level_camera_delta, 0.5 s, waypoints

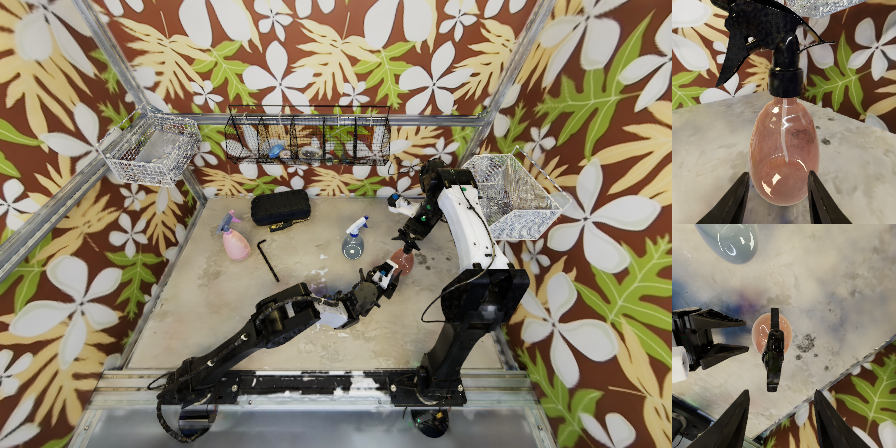R 248 576 430, 0 99 16, 65 -12 75, 52. L 202 728 384, 67 2 74, 74 1 -67, 47. Camera 797, 0 78 62, 100 -1 0

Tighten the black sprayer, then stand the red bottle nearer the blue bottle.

R500513498494498500499 L500500500500500500540
